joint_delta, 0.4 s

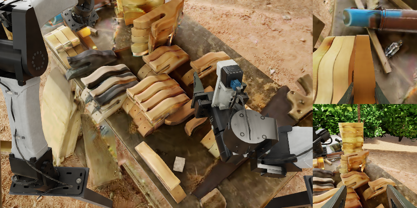R joints 84 104 60 43 73 0, 206 -8 240, 98 19 -1, 19 -98 2, 62. L joints -10 127 108 -48 -30 -45, 522 409 95, 41 44 -80, 67 -74 -6, 29. Camera -97 95 657, 47 3 -88, 4 -100 -2

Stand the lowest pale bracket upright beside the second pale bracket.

R500500500500500500501 L507529507502506503471
